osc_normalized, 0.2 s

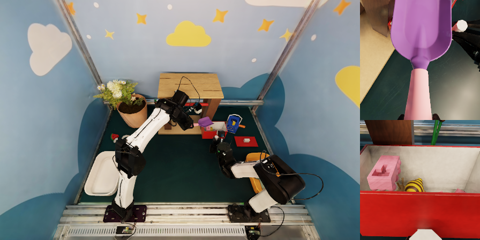R 380 -182 116, 95 3 -32, 3 -100 0, 20. L 388 -18 242, 21 -55 -81, -87 -49 11, 22. Camera -105 57 884, 64 -2 -77, 0 -100 2

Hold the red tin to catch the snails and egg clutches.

[0.000, 0.000, 0.000, 0.000, 0.000, 0.000, 0.92, 0.022, -0.002, -0.073, -0.006, -0.005, 0.005, 0.90]
